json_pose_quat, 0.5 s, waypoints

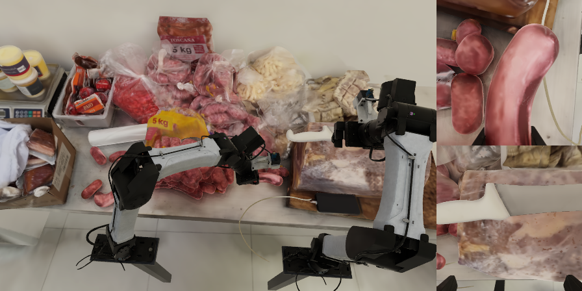R 275 -355 306, 43 0 -90, -1 -100 0, 94. L 238 -107 108, 4 -49 -87, -99 -12 2, 34. Camera -159 -8 914, 54 4 -84, 6 -100 0
{"right": {"position": [0.275, -0.355, 0.306], "rotation": [0.001, 0.975, -0.006, 0.223], "gripper": 0.094}, "left": {"position": [0.238, -0.107, 0.108], "rotation": [0.176, 0.726, -0.640, 0.182], "gripper": 0.034}}

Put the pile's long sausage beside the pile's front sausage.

{"right": {"rotation": [0.001, 0.975, -0.007, 0.224]}, "left": {"position": [0.237, -0.110, 0.131], "rotation": [0.187, 0.713, -0.645, 0.204], "gripper": 0.032}}
